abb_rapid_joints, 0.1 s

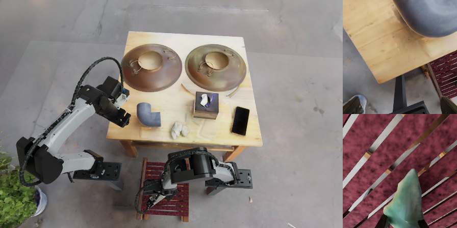R joints 100 126 47 -9 1 -34, -52 -17 340, 0 3 -100, 71 70 2, 29. L joints -25 68 61 -72 0 0, 199 205 635, 17 -9 -98, -43 -90 0, 92. Camera -193 -42 1437, 47 2 -88, 5 -100 1
T_ROB_R: MoveAbsJ [100.5,126.0,46.8,-9.0,0.7,-33.9], vmax, fine, tool0;
T_ROB_R: g_MoveTo 29.0;
T_ROB_L: MoveAbsJ [-25.3,68.3,61.2,-71.6,0.2,0.4], vmax, fine, tool0;
T_ROB_L: g_MoveTo 92.4;

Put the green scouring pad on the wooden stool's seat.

T_ROB_R: MoveAbsJ [100.3,127.6,45.8,-8.4,0.6,-34.1], vmax, fine, tool0;
T_ROB_R: g_MoveTo 0.0;
T_ROB_L: g_MoveTo 92.7;
